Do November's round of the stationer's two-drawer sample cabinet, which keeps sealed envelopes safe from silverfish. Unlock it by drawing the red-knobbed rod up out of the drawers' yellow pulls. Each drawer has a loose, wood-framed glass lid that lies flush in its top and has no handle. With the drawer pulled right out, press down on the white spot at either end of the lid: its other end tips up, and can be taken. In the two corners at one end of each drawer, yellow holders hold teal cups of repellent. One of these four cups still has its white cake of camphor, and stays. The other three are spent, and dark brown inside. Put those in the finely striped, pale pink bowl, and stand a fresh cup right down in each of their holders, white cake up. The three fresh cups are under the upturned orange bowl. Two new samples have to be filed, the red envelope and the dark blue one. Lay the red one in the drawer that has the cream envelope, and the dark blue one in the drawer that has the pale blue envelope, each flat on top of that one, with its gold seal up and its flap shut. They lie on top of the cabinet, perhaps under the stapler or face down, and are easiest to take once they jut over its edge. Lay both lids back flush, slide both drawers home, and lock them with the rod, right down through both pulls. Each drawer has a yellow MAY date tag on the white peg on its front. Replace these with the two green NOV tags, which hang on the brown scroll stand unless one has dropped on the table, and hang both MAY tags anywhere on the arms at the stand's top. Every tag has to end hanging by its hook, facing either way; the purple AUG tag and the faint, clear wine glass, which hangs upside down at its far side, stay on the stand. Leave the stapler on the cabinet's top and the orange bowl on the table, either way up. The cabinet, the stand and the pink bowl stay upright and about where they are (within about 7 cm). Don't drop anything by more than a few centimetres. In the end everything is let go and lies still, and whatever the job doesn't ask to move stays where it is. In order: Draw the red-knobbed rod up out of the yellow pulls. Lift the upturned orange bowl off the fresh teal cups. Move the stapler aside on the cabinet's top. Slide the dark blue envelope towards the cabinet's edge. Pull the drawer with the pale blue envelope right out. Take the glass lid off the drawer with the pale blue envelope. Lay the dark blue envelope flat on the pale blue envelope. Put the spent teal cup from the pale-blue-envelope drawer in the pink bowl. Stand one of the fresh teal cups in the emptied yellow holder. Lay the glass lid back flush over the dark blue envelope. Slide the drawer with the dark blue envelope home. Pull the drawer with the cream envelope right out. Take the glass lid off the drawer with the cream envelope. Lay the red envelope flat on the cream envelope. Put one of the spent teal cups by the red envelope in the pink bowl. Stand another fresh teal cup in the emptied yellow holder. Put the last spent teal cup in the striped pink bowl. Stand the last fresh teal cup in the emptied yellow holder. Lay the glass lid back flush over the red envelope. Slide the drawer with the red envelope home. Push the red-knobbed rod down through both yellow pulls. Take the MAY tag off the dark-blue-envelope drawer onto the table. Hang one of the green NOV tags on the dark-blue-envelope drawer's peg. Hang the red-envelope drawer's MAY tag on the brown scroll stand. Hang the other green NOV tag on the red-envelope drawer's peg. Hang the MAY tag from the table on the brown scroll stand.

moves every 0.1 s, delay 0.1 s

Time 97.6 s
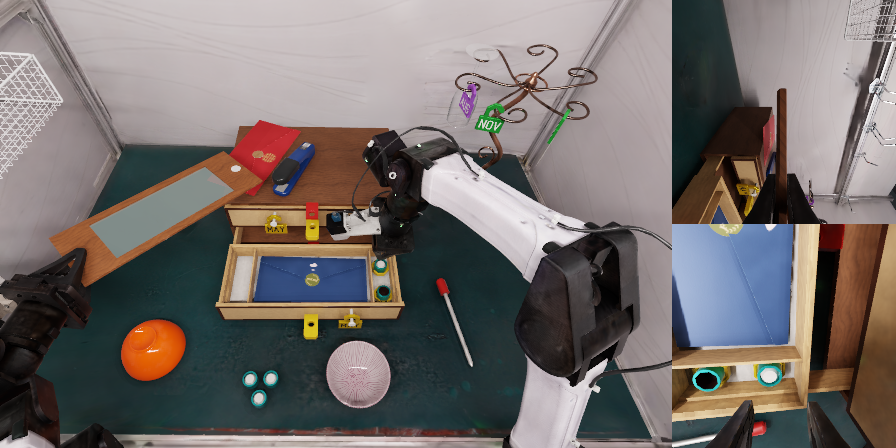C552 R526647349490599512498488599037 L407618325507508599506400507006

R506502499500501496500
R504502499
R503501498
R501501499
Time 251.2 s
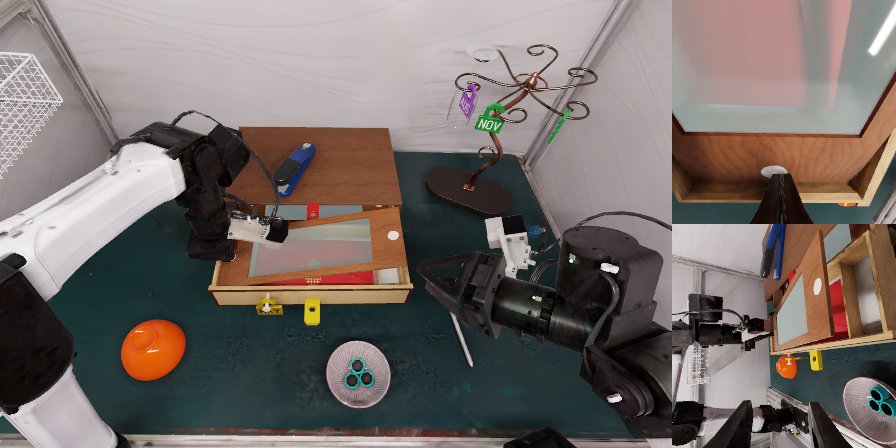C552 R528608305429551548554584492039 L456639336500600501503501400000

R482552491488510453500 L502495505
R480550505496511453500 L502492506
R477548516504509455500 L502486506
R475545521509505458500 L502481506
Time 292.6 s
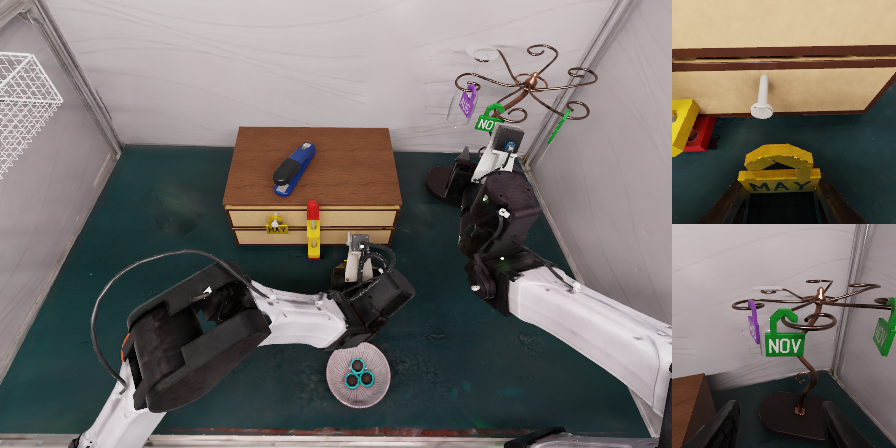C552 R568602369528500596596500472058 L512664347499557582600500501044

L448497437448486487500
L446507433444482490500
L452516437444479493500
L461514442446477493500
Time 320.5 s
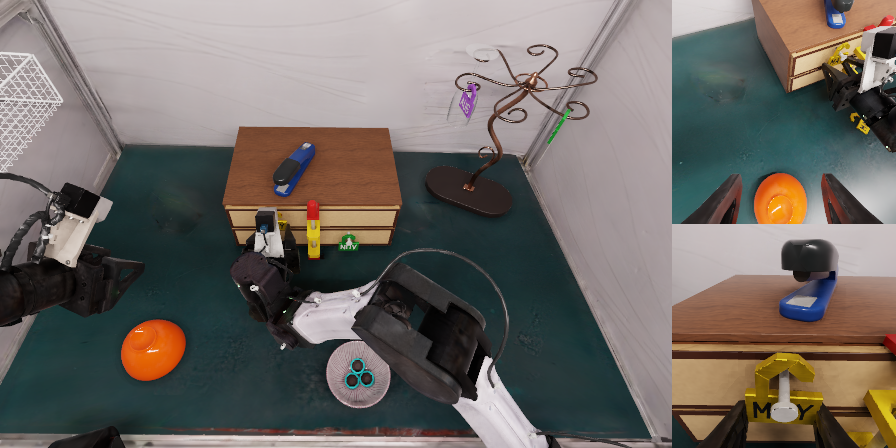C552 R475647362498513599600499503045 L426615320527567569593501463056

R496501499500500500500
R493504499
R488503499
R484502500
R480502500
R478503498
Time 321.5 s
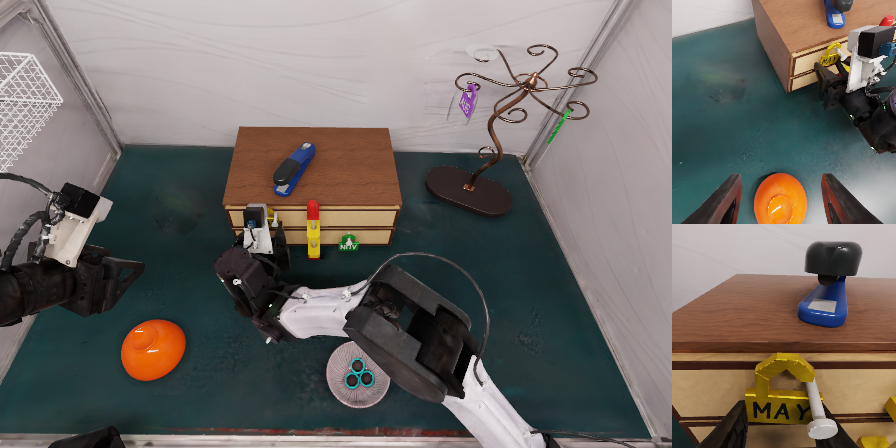C552 R471647363503513599600497497045 L426615320527567569593501463056

R481503494501495503500
R481503494501495502500
R481503494501495502500
R481503494501495502500
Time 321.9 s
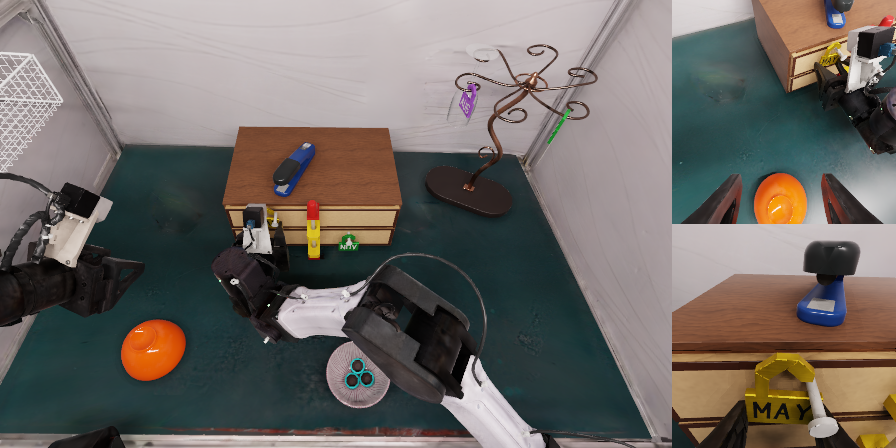C552 R471647363504513599600497496045 L426615320527567569593501463056

R482503494501494502500
R483503495501494502500
R485502495501494502500
R498505499
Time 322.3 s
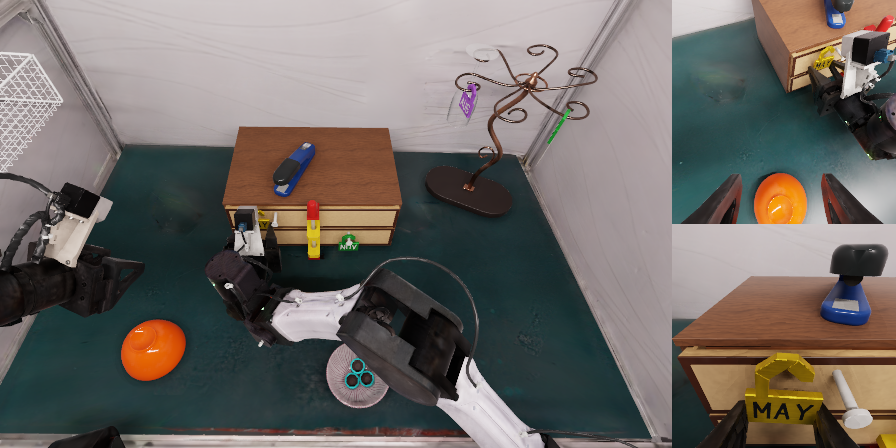C552 R463645361494511599600502505045 L426615320527567569593501463056

R512513505498504497500
R514515505498505496500
R513514504498505496500
R513512504498504496500
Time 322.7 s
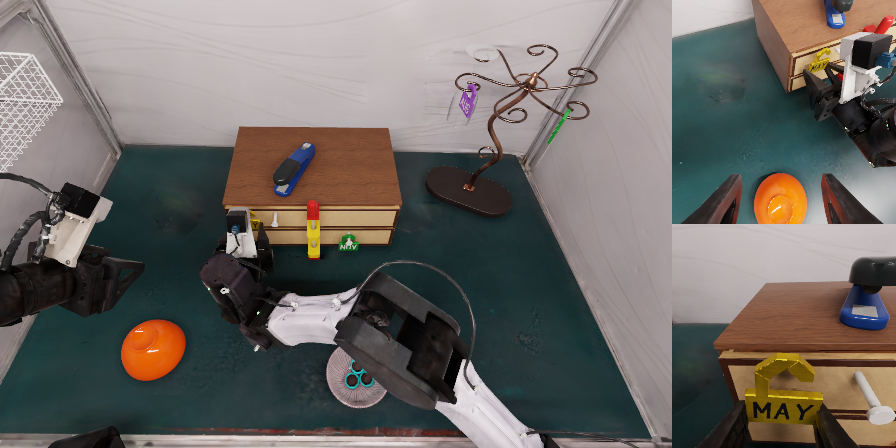C552 R462646361494511599600502506045 L426615320527567569593501463056

R511510503498504496500
R508506501499503497500
R503502500
hold
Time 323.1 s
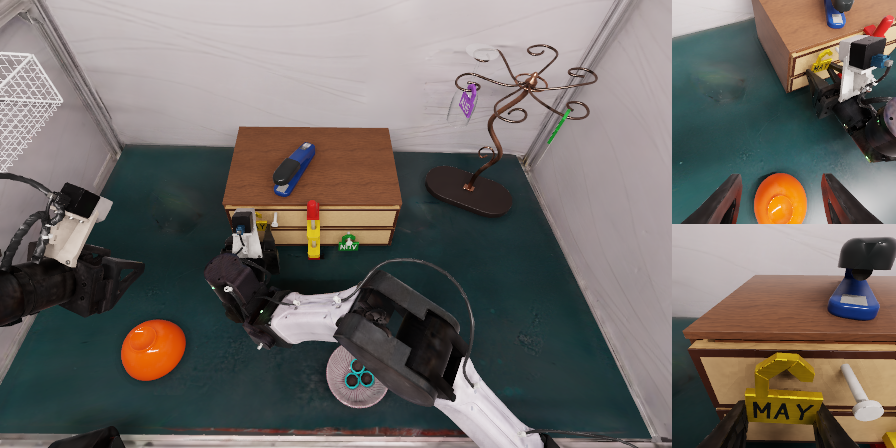C552 R465648362498512599600499503045 L426615320527567569593501463056

hold
hold
hold
R500500493
R501499487500500501500
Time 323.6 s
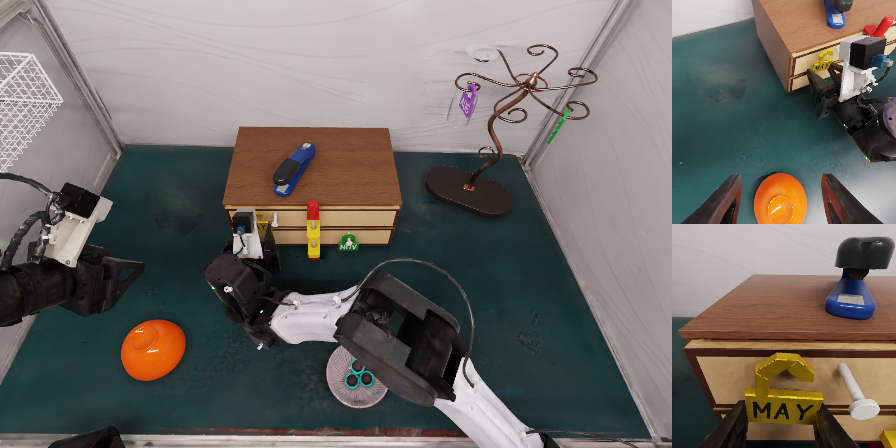C552 R465648362498512599600499502045 L426615320527567569593501463056

R501499481
R498492476500500502500
R501475475501499504500
R508459477501499505500
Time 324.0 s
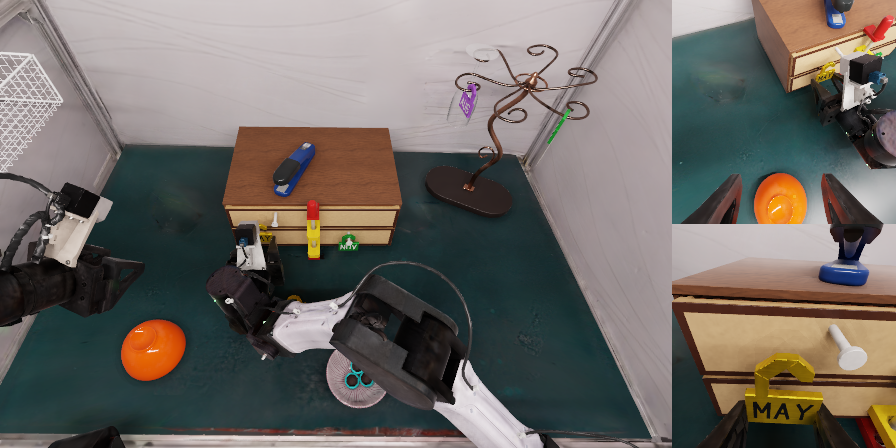C552 R467655356499516599600493502045 L426615320527567569593501463056

R523432478502500507500
R532411479504500510500
R541404477505500511500
R545408476505499510500
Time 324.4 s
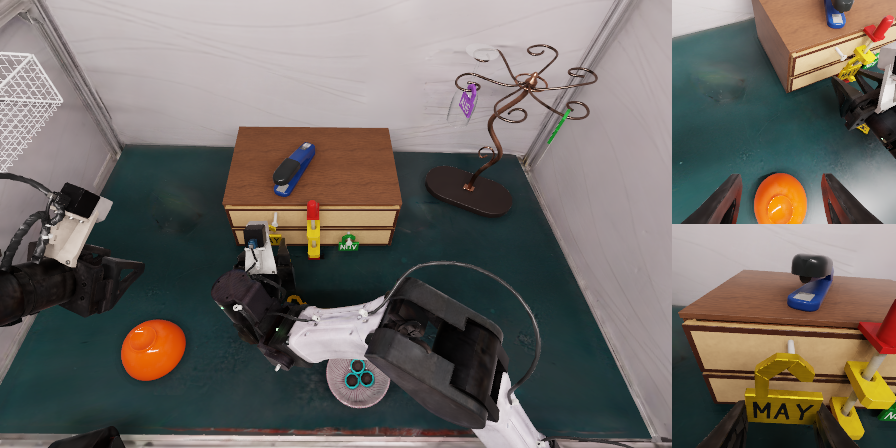C552 R477637349498515599600497502045 L426615320527567569593501463056

R552423478504498508500
R558434481504498507500
R564446488505496506500
R568453495506495505500
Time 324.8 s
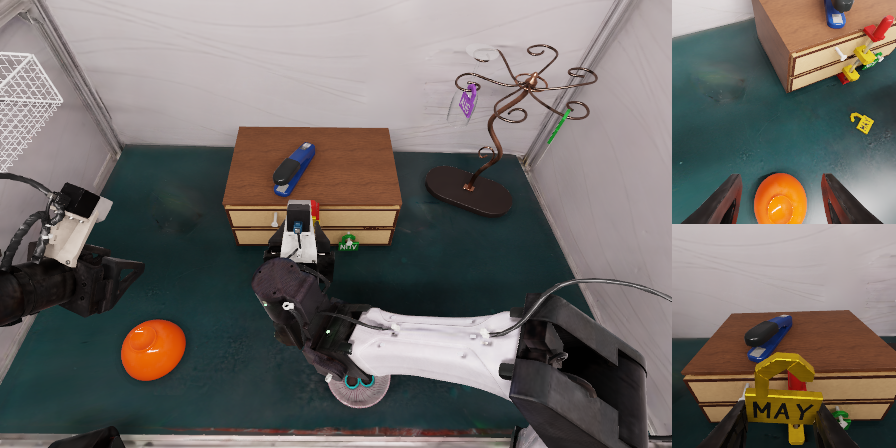C552 R495617342497511599600504503045 L426615320527567569593501463056

R571463504508494505500
R569467509510493506500
R566473516513492505500
R563476521515491505500
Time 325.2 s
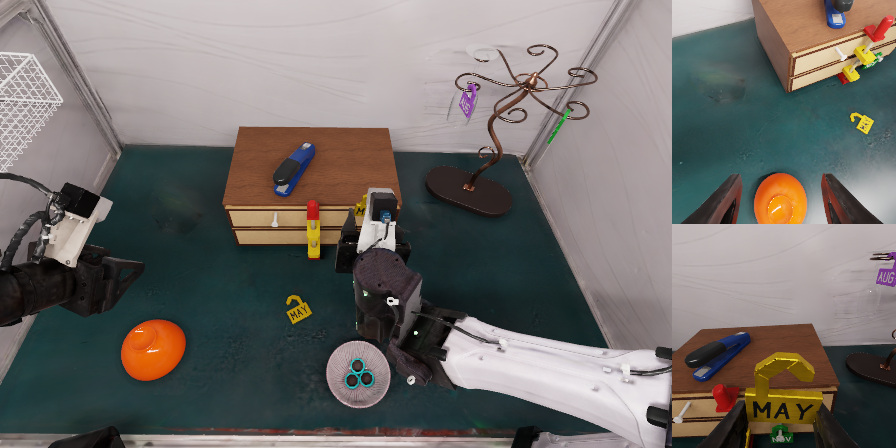C552 R524612345499506600600506500045 L426615320527567569593501463056

R559479528516491503500
R556479533517490501500
R551478540518491499500
R546479546517491496500
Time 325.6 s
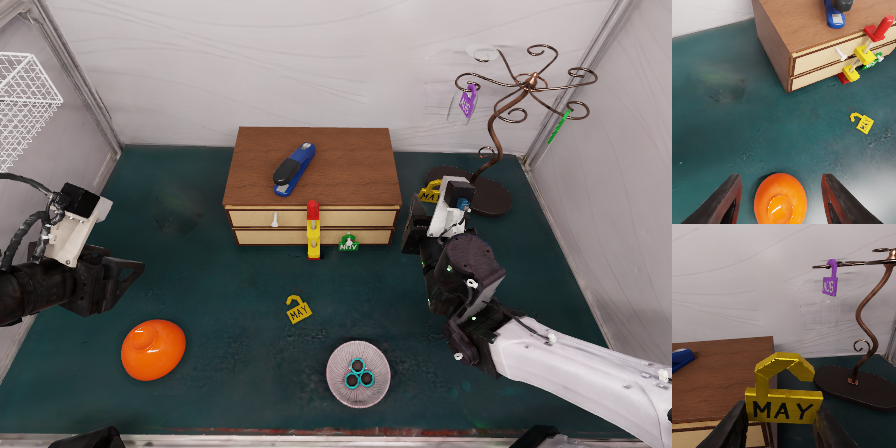C552 R550613358504499600600506497045 L426615320527567569593501463056

R537479552515492494500
R531470556516493494500
R515458553517492496500
R504457547516492497500
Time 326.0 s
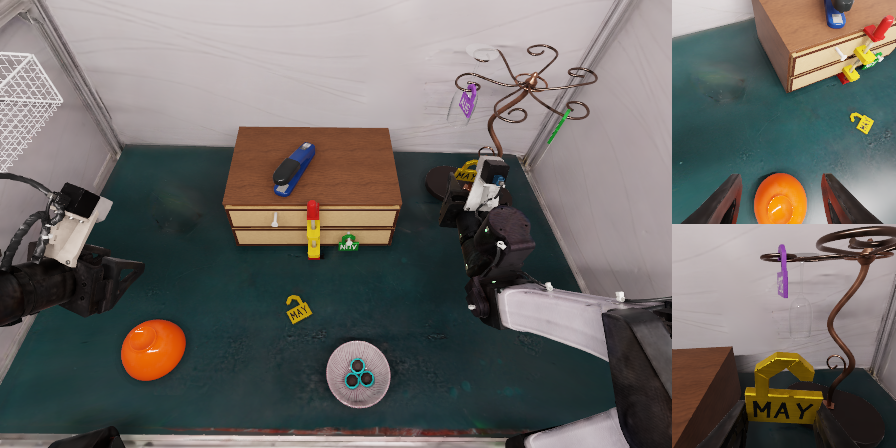C552 R567617377505495600600502495045 L426615320527567569593501463056

R494463541513493497500
R492468539511494498500
R493473531509495498500
R496476523508496499500
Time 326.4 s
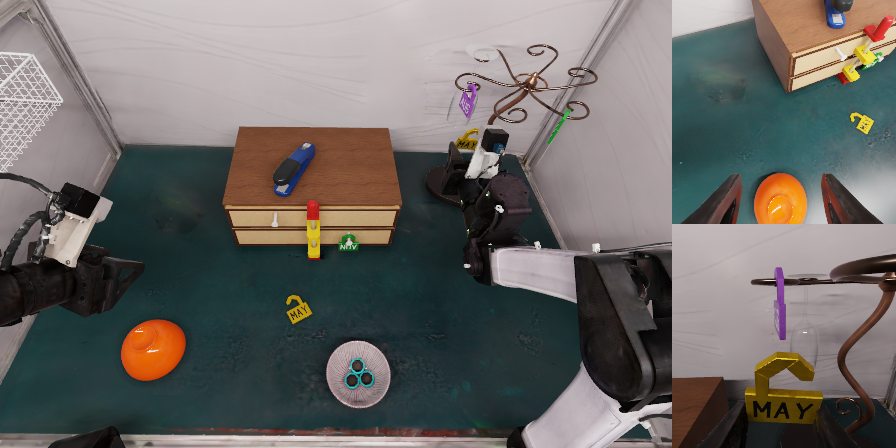C552 R566612390501489599600501499045 L426615320527567569593501463056

R497479511506497499500
R496481505506497499500
R496482501505497498500
R497482501505497498500
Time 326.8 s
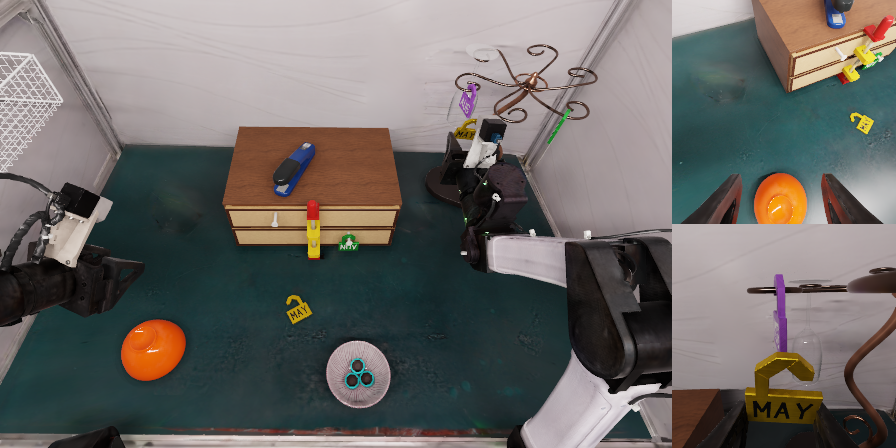C552 R566611393501487599600501500045 L426615320527567569593501463056

R497482500505497499500
R497482501505498499500
R498484500505498499500
R498487499504499499500
R499491498
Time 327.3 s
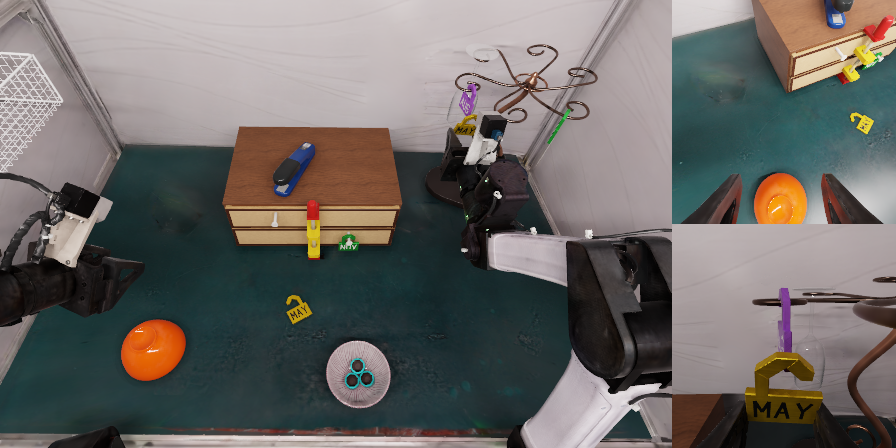C552 R566609394499485599600500501045 L426615320527567569593501463056

R500493498
R500493499
R500494499
R501495499
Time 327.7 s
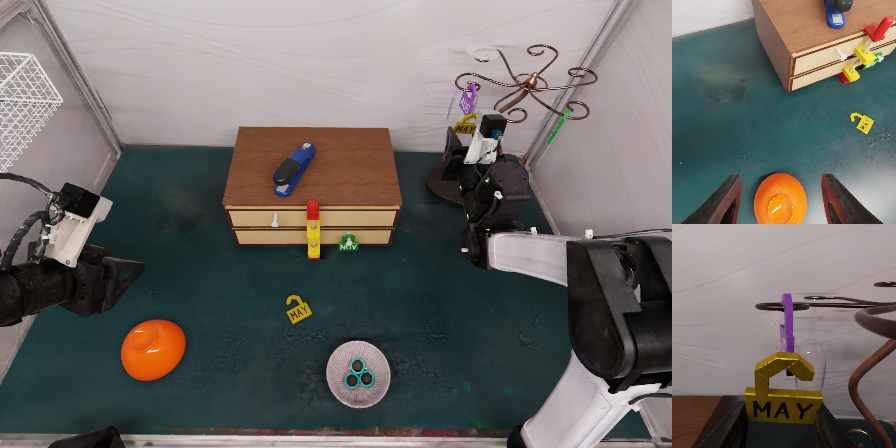C552 R565608394498484599600500502045 L426615320527567569593501463056

R500496499
R500497499
R501497499
R500497499
R500497499
R501497499
R500498499
hold
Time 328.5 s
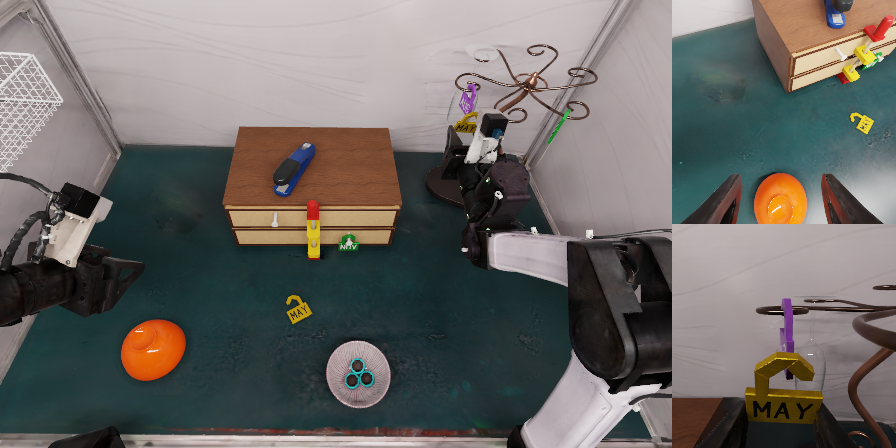C552 R565607393498483599600500502045 L426615320527567569593501463056

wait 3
R501499497
R502497494499499500500
R503495492
R505497491497500500500
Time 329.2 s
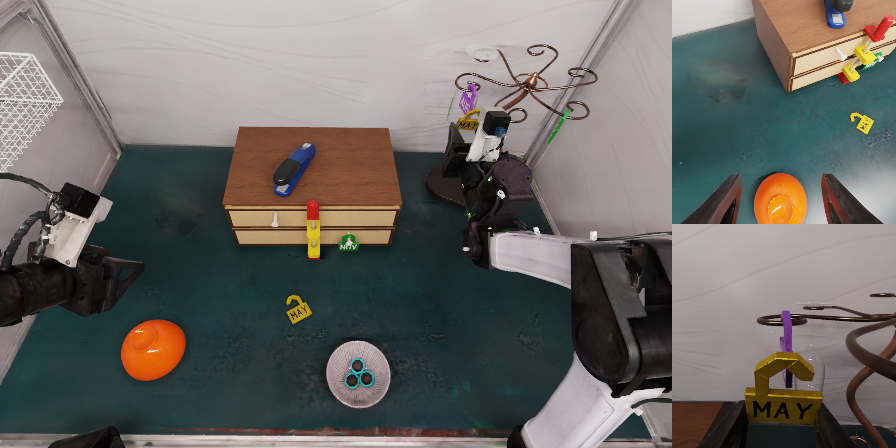C552 R566603392498480598600500502045 L426615320527567569593501463056

R504499494495500500500
R502501497494500500500
R501505500494500499500
R501505502494500499500
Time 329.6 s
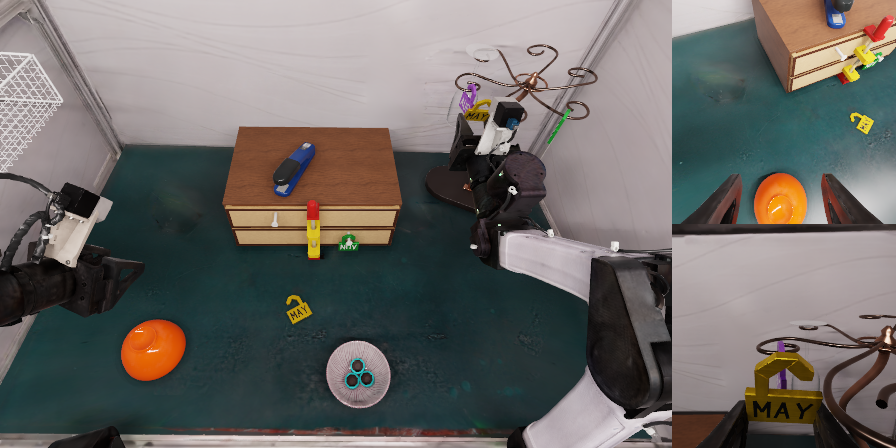C552 R567598390499479598600500501045 L426615320527567569593501463056

R500504503495500500500
R500501503496500500500
R501502502
R501504502
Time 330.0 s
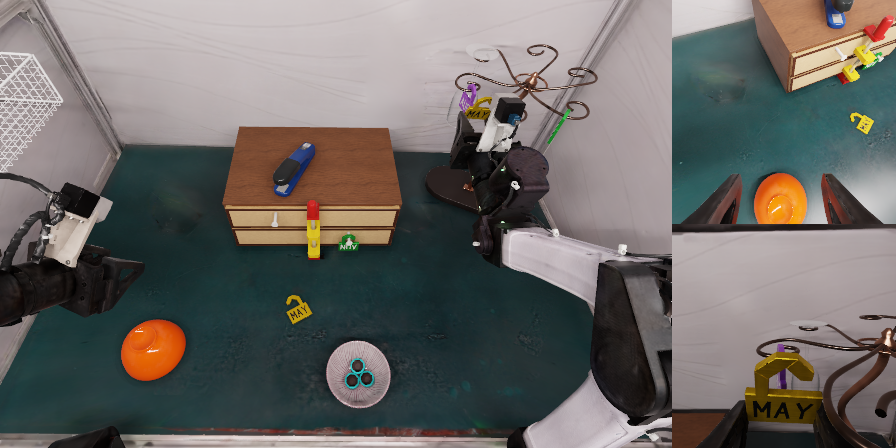C552 R567597390499481598600500501045 L426615320527567569593501463056

R501506502
R501506502
R501506502
R501505502
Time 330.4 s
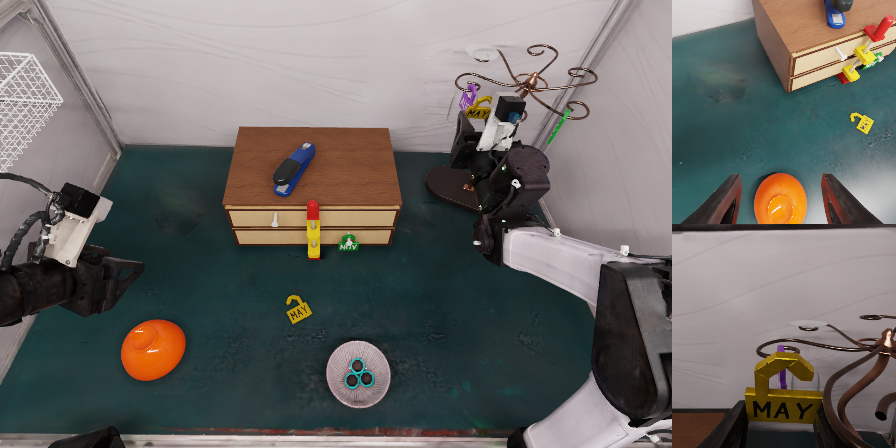C552 R566597390499482598600500501045 L426615320527567569593501463056

R501503501
R500502501
hold
hold
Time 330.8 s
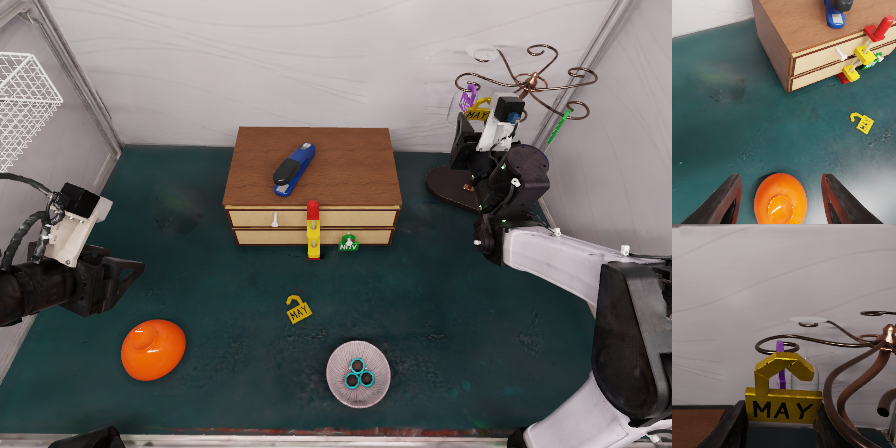C552 R567598390499483599600500501045 L426615320527567569593501463056

hold
R502500500
R503501501500499500500
R508501501
R510502501
R511502501
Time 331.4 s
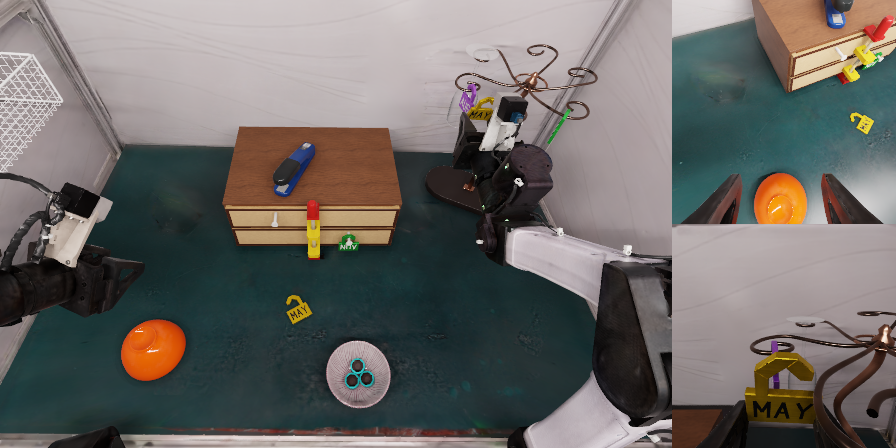C552 R569598391499483599600499501045 L426615320527567569593501463056

R510502501
R509503500
R509503500
R506503500
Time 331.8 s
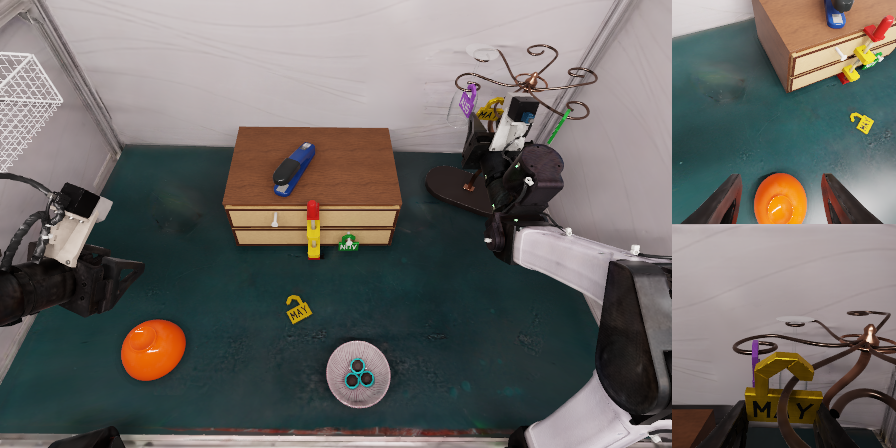C552 R573598391499484599600499501045 L426615320527567569593501463056

R503502500
R499504501
R498506501501500500500
R498510502
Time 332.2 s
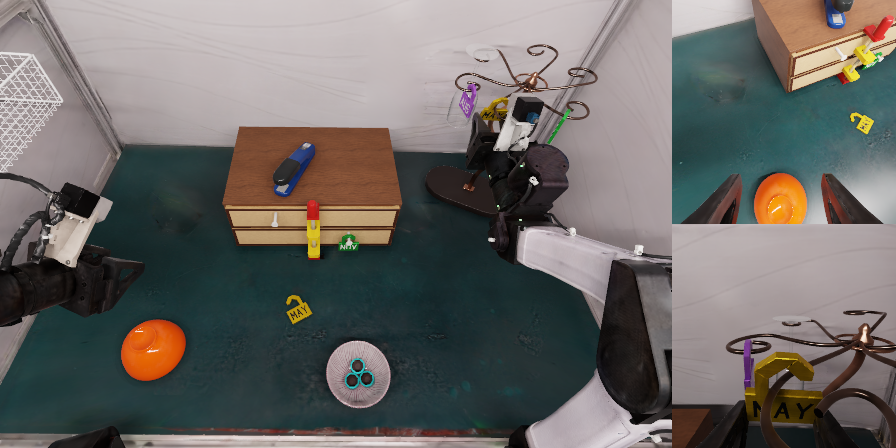C552 R574598391499484599600499501045 L426615320527567569593501463056

R498513503
R498513503
R498513502
R498513501
R497513501
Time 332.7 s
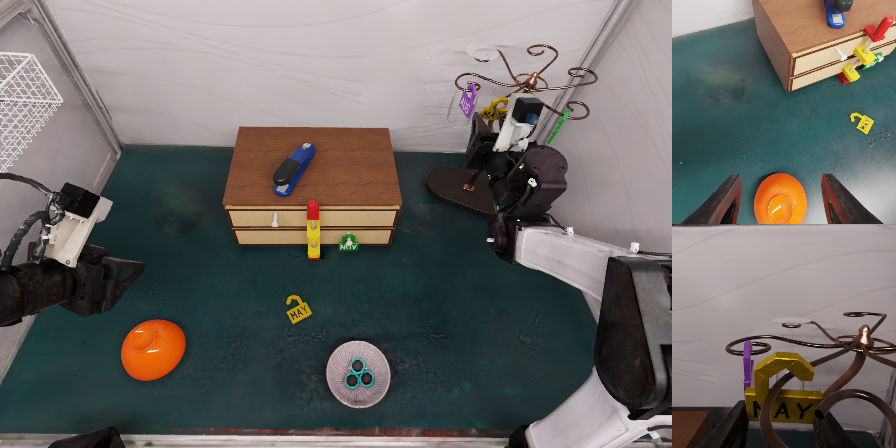C552 R574598391499482598600499501045 L426615320527567569593501463056

R498513501
R498513501
R498513501
R498511501
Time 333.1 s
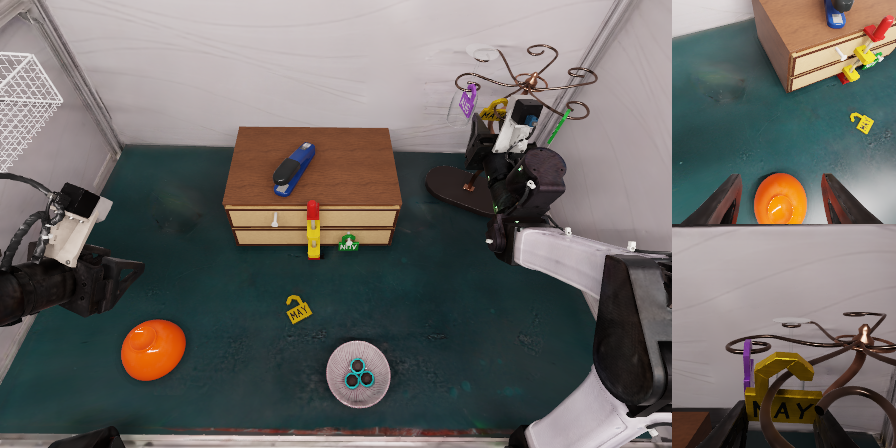C552 R574600391499482598600499501045 L426615320527567569593501463056

R499507501
R500505501
R500505501
R500505501
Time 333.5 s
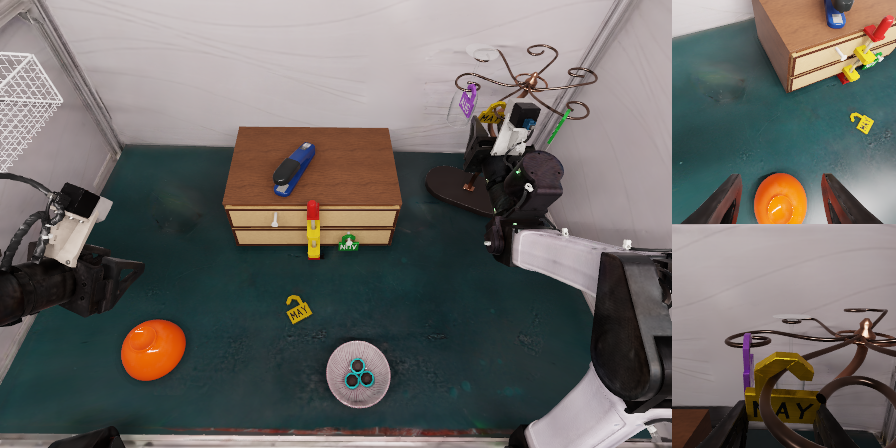C552 R574600391499481598600499501045 L426615320527567569593501463056

R500505501
R500504501
R500505501
R500504501
R500504501
R500504501
R500504501
R500504501498500500514
R500504501498500500514
R500502500499500500509
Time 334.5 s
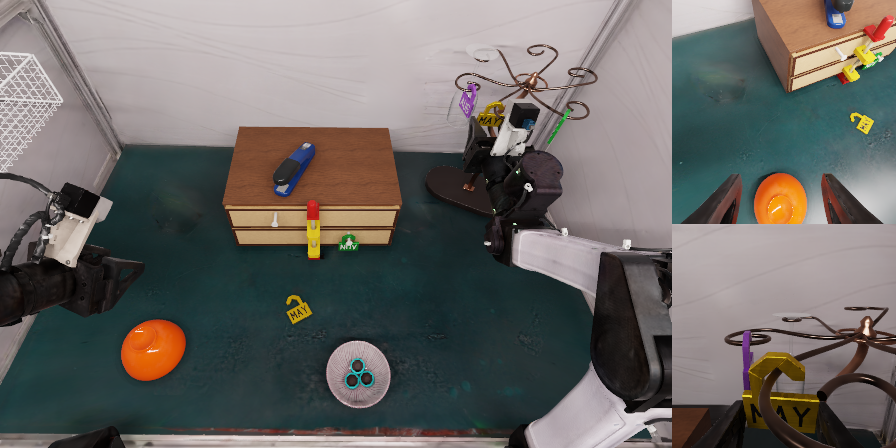C552 R574602392499484599600499501057 L426615320527567569593501463056

R501495499
R500491498
R500491498503500501500
R501491492503500501500
R501491485504500500500
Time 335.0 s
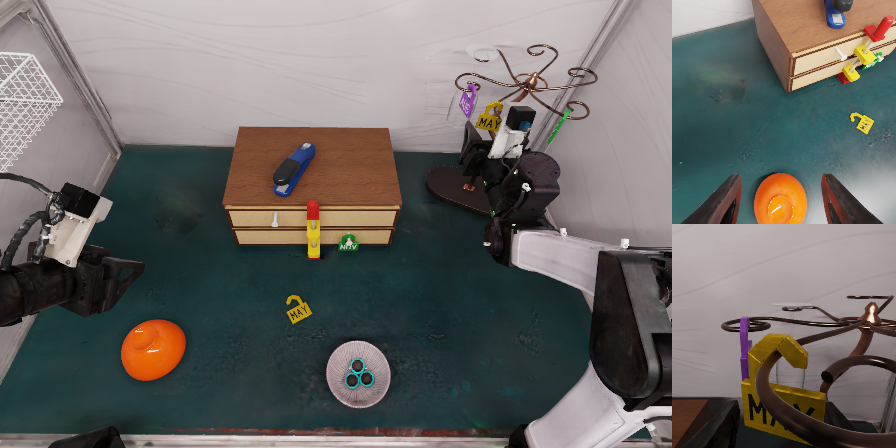C552 R574604392499486599600499501057 L426615320527567569593501463056

R499495475503498500500
R497491466504497500500
R496488452503493499500
R496488442501489498500
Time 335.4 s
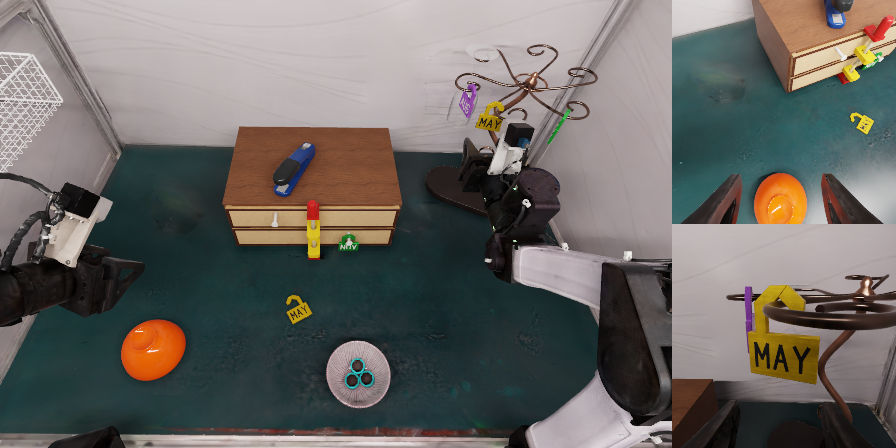C552 R573610383497491600600499502057 L426615320527567569593501463056

R497487428500481497500
R502487420498475497500
R522485424496474496500
R536483432495473496500
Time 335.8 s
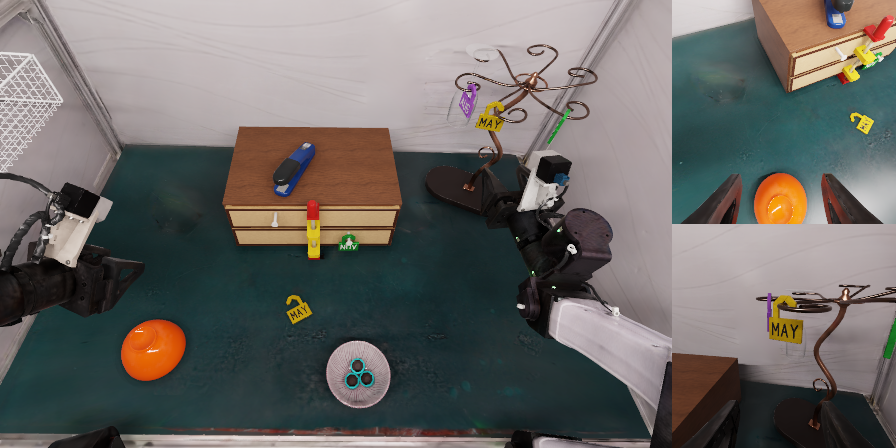C552 R579604359483490598599496516057 L426615320527567569593501463056

R549491475491473498500
R549501513487471501500
R533498539489472503500
R523502542491476503500
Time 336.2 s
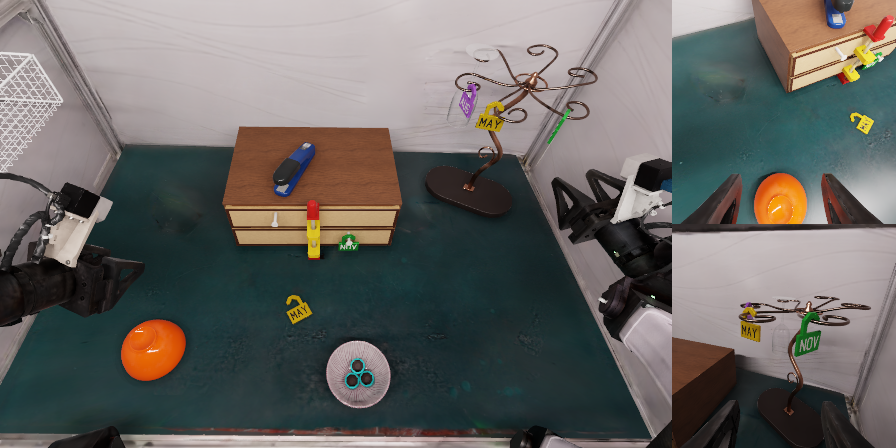C552 R603602360468498595595497532057 L426615320527567569593501463056

R506495526496482502500
R503489517500487500500
R501493506499492500500
R500496501499495500500
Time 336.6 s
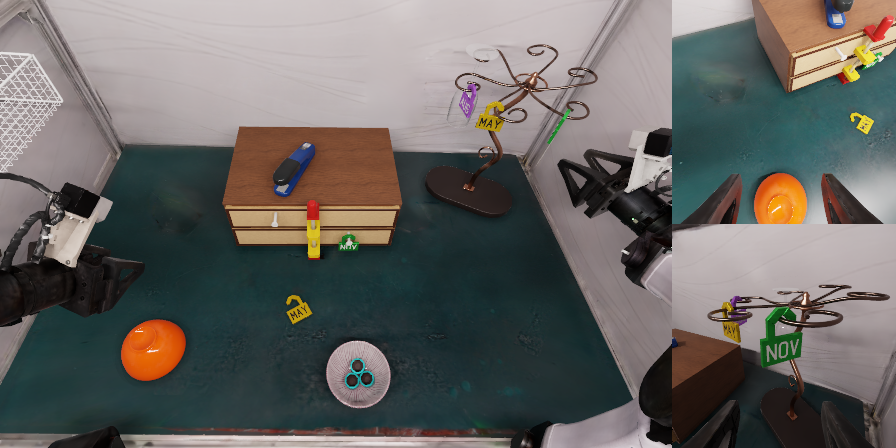C552 R605601368456500590590499544057 L426615320527567569593501463056

R499497498499497500500
R500497498
R501496498
R501496498
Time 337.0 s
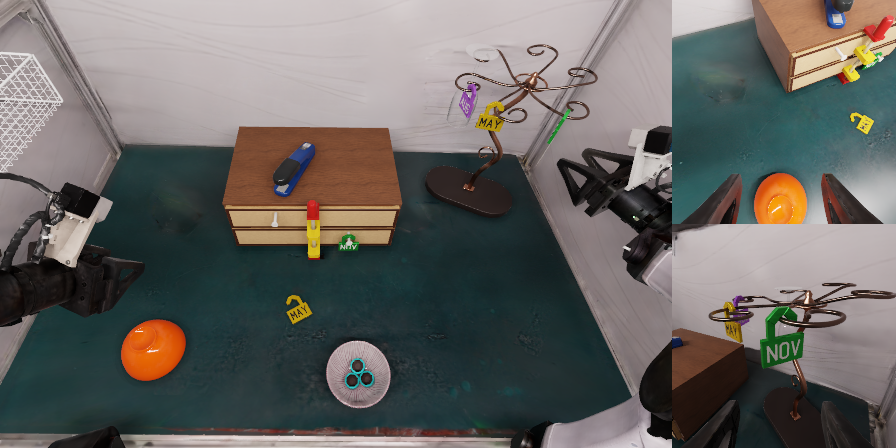C552 R605601368454501589589501546057 L426615320527567569593501463056

R501495499
R500496499
R500498500
hold
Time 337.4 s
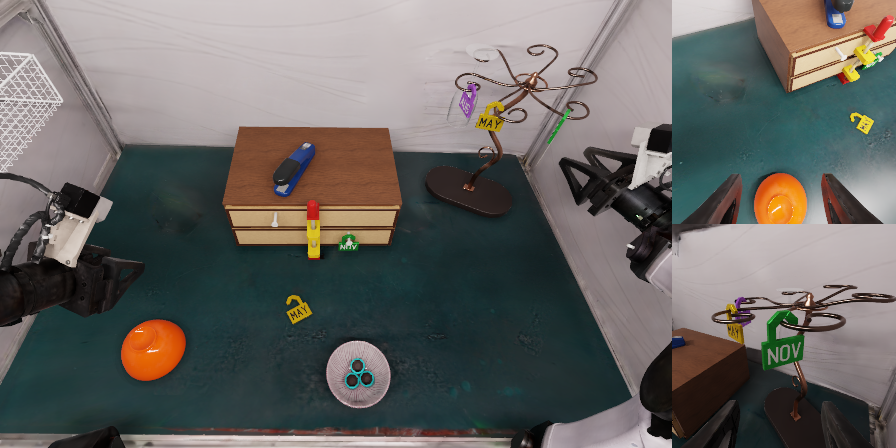C552 R605600368453501588588500547057 L426615320527567569593501463056

hold
hold
R497499507500497500500
R493499514500495501500
R489499525500493501500
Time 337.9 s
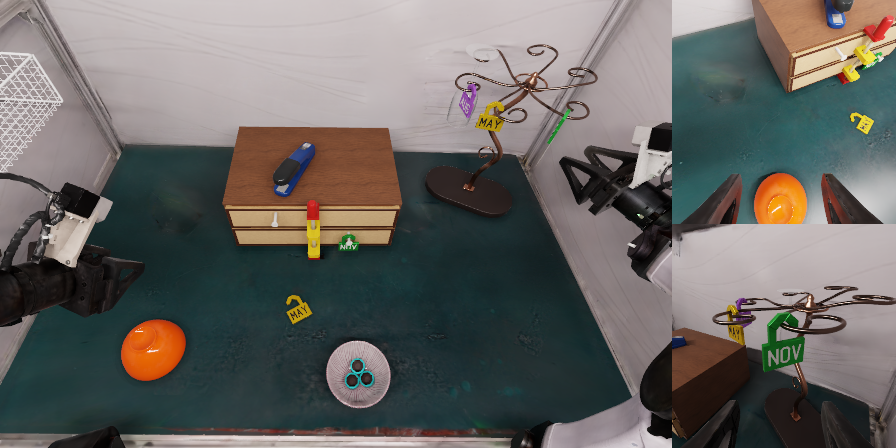C552 R606599369452500588588499548057 L426615320527567569593501463056

R485502531499492501500
R480502530499493501500
R479502526499495501500
R483503518498498501500
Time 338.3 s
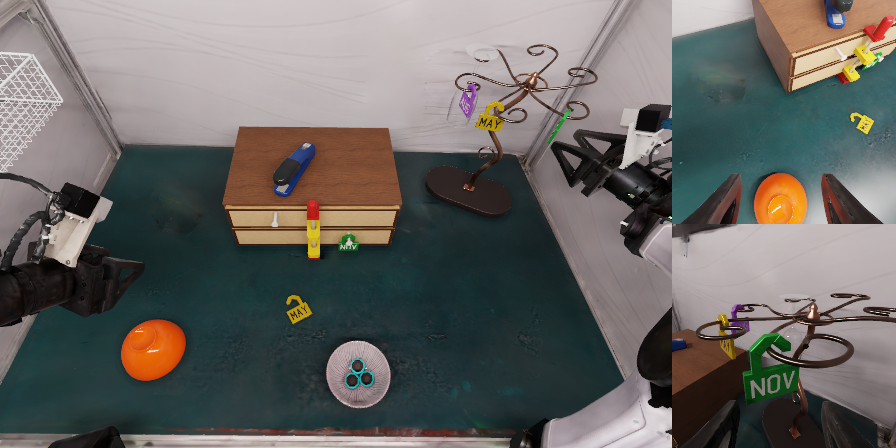C552 R602598378446500584584498554057 L426615320527567569593501463056

R486504515
R492505511
R496506508
R498506506499501501495
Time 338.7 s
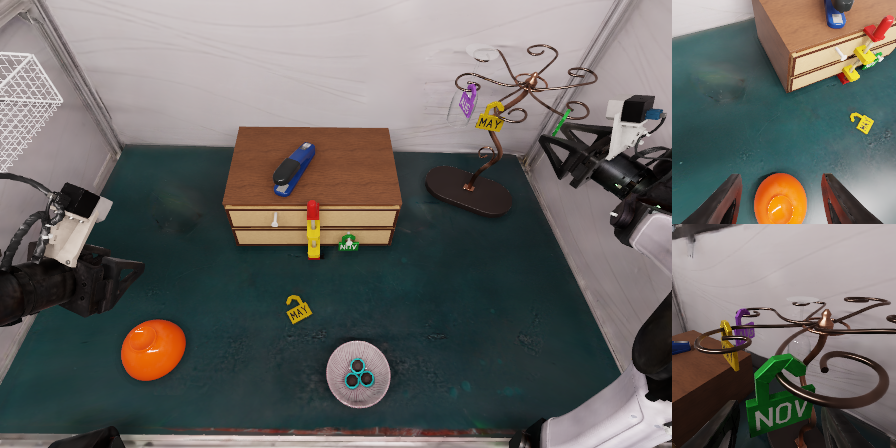C552 R599598380444500583583499556057 L426615320527567569593501463056

R498505505499501501495
R498505505499501501491
R498504505499501501491
R498503504500500501491
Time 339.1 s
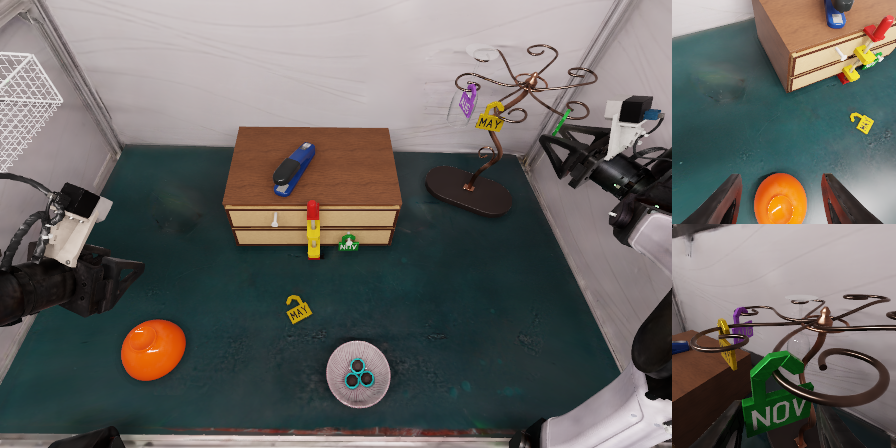C552 R599599381445500583583500555046 L426615320527567569593501463056

R498502503500500501491
R499500502501500500491
R500500501500500500491
R500500500500500500495
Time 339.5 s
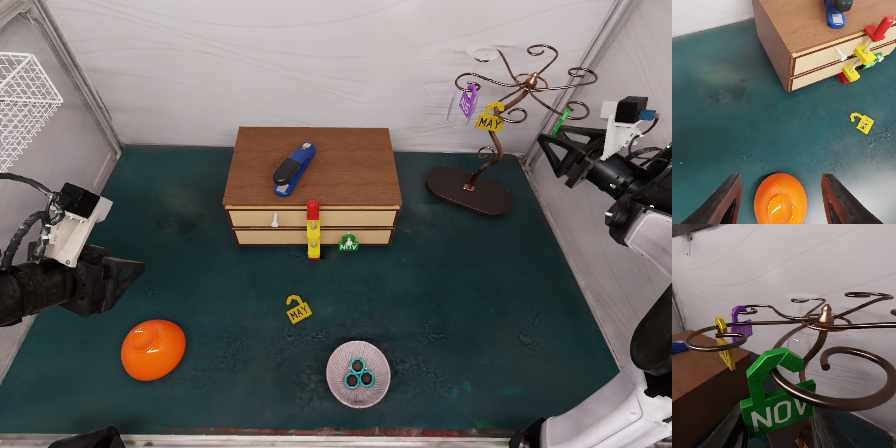C552 R598599382445500583583499555042 L426615320527567569593501463056

R500500500500500500495
R500497500499500501495
R500494500499500501506
R500490500
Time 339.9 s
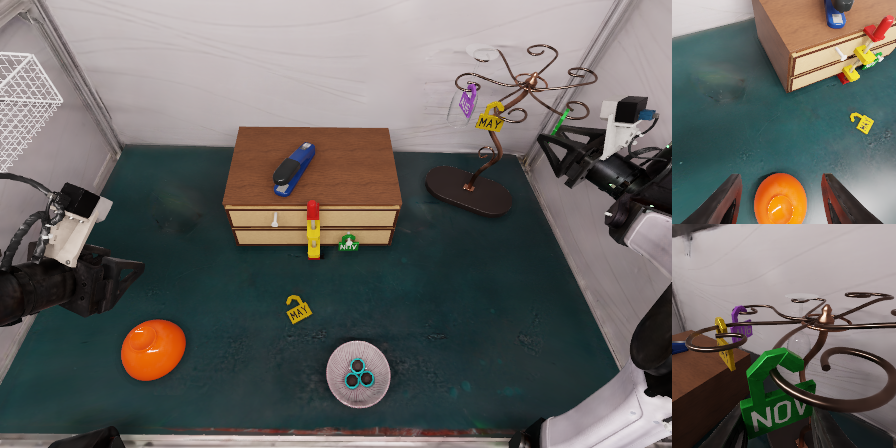C552 R598599382445500583583500555042 L426615320527567569593501463056

R500488499500500500500
R499491499
R499494498
R498496497
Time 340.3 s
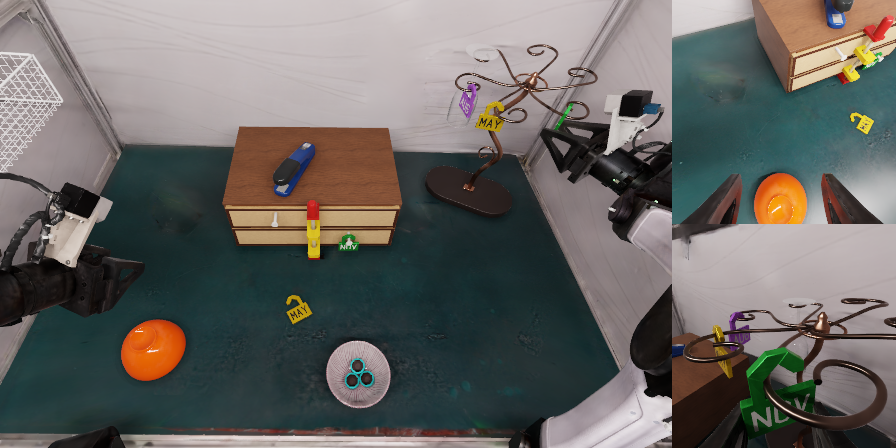C552 R599597382445500584584500555042 L426615320527567569593501463056

R498496497
R498495497
R498495497
R498495497
R498494497
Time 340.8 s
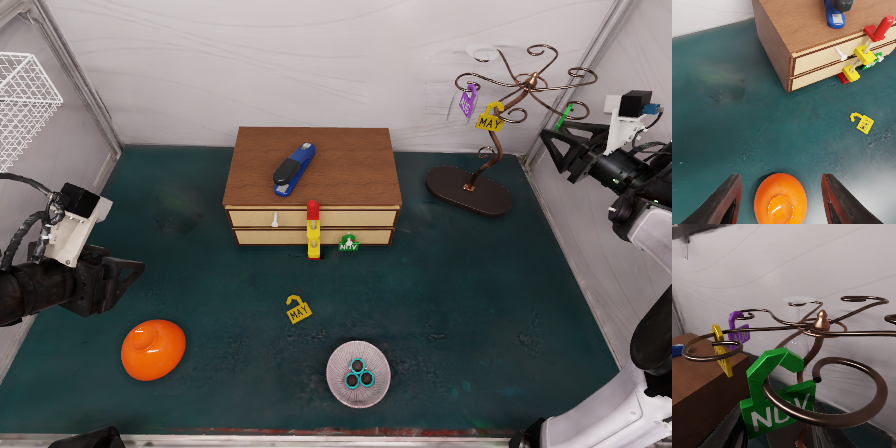C552 R599598382445501584584501555042 L426615320527567569593501463056

R498494497
R498493497
R498493497
R499494498
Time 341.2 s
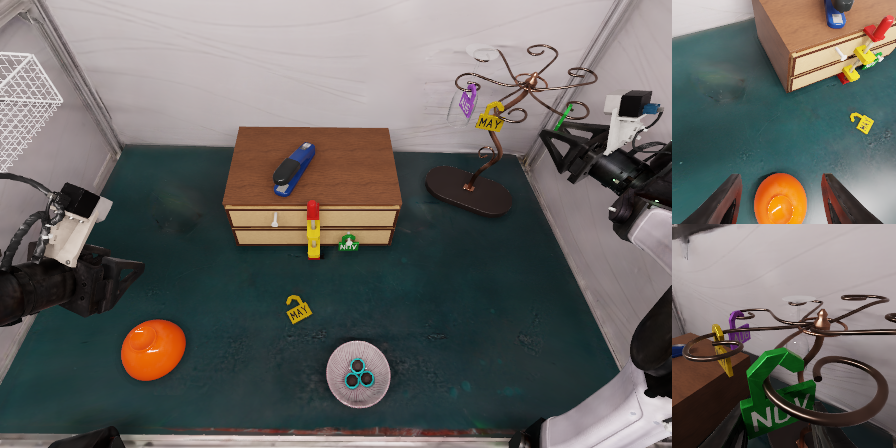C552 R599597382445501584584501555042 L426615320527567569593501463056

R499497499
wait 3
R498501498
R496501495
R493502492
R491502489
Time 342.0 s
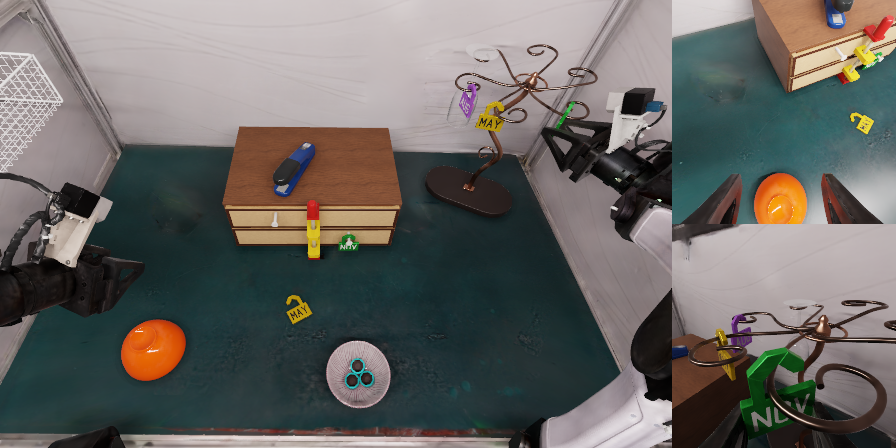C552 R598596381445500584584501555042 L426615320527567569593501463056

R490502488
R490502488
R492503490502500499500
R493504491503500499500
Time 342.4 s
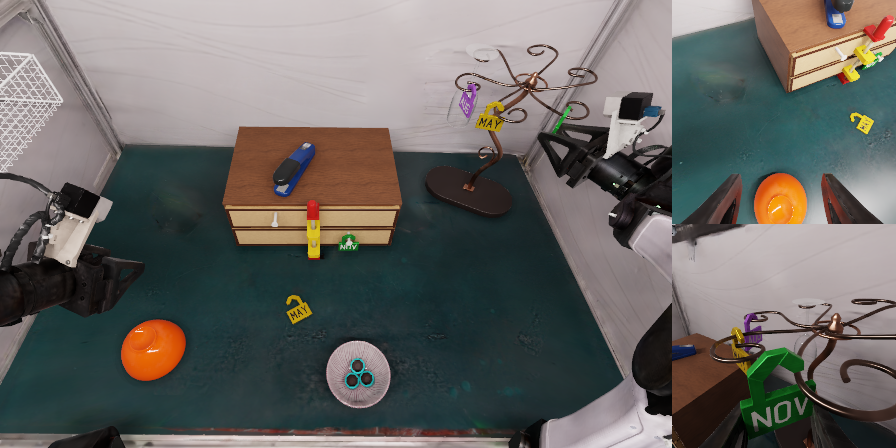C552 R595596377445501583583501555042 L426615320527567569593501463056

R496511495
R498519498
R499524500500501500500
R500527501
